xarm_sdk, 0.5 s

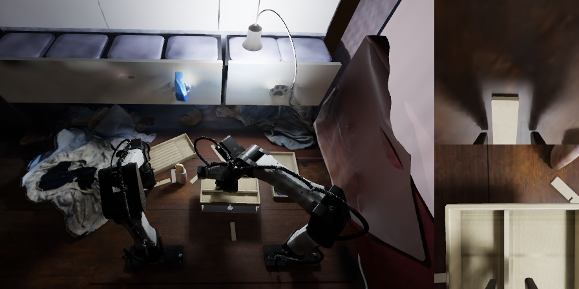R 214 24 164, 0 42 -91, 100 -3 -1, 21. L 285 320 19, -1 1 -100, 93 36 0, 32. Camera -132 49 943, 56 -2 -83, -1 -100 2
right.set_servo_cartesian([214.2, 23.9, 164.0, -179.5, -25.0, 88.3])
right.set_gripper_position(191)
left.set_servo_cartesian([284.8, 319.7, 19.1, -179.8, -0.6, 111.3])
left.set_gripper_position(290)

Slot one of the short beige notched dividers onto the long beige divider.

right.set_servo_cartesian([212.0, 21.9, 163.1, -178.9, -24.5, 88.0])
right.set_gripper_position(198)
left.set_servo_cartesian([280.3, 317.0, 10.9, -179.5, -0.1, 110.2])
left.set_gripper_position(298)
